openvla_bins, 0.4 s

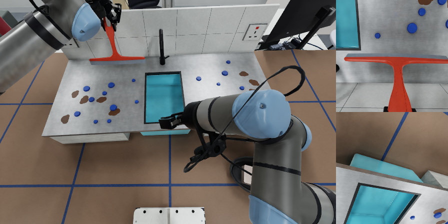R 20 14 515, -43 3 90, -86 30 -42, 87. L -227 -329 604, -1 24 97, -100 4 -2, 35. Camera 700, -1 -49 -87

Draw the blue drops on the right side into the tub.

143 107 69 167 84 71 253 128 128 128 128 128 128 0
